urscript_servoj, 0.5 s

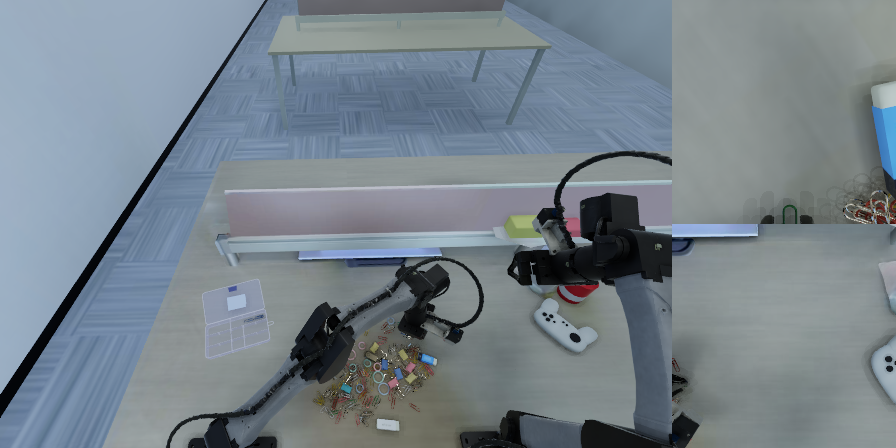R joints -13 76 98 -84 -6 -11, 272 -352 308, 48 0 -88, 0 -100 0, 93. L joints -56 151 139 -69 15 67, 262 -165 20, -13 -27 -95, -82 57 -4, 13. Camera -70 63 839, 68 0 -73, -2 -100 -2
servoj([-0.2209, 1.3335, 1.7147, -1.4662, -0.1089, -0.1953]) # right
rq_move(0) # right
servoj([-0.9861, 2.6384, 2.4338, -1.2117, 0.2635, 1.1727]) # left
rq_move(219) # left

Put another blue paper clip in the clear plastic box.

servoj([-0.9864, 2.5136, 2.3878, -1.2544, 0.1753, 1.0669]) # left
rq_move(222) # left
